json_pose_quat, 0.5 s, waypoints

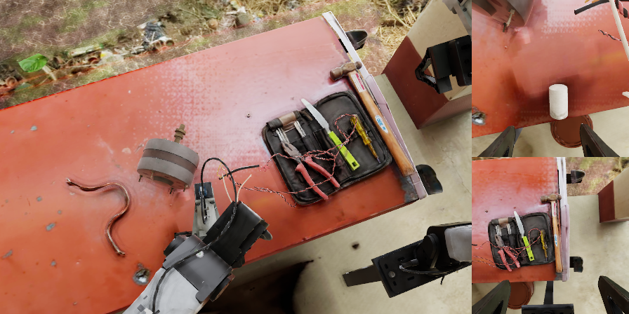R 272 -352 297, 43 2 -90, -1 -100 -2, 92. L 174 96 88, 35 -4 -93, -21 -98 -3, 67. Camera 48 89 826, 34 -12 -93, -34 -94 0
{"right": {"position": [0.272, -0.352, 0.297], "rotation": [0.010, -0.976, 0.008, -0.220], "gripper": 0.092}, "left": {"position": [0.174, 0.096, 0.088], "rotation": [0.003, 0.978, -0.106, 0.181], "gripper": 0.067}}

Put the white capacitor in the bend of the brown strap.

{"right": {"position": [0.272, -0.351, 0.297]}, "left": {"position": [0.152, 0.084, 0.053], "rotation": [0.006, 0.975, -0.053, 0.214], "gripper": 0.071}}
